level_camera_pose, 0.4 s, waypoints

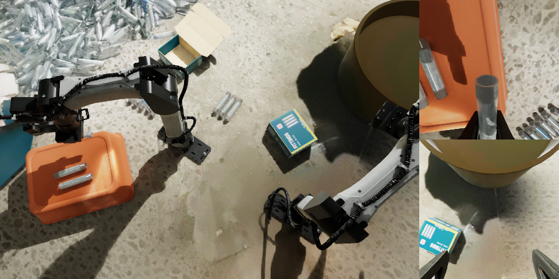R 482 675 267, 30 87 40, 82 -2 -57, 94. L -410 809 294, -22 98 -2, -13 -1 99, 20. Camera 983, 0 95 33, 100 0 0
R621669317530587540582498443094 L397702324478598498487499599020

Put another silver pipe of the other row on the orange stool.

L390713309496600499463499593007
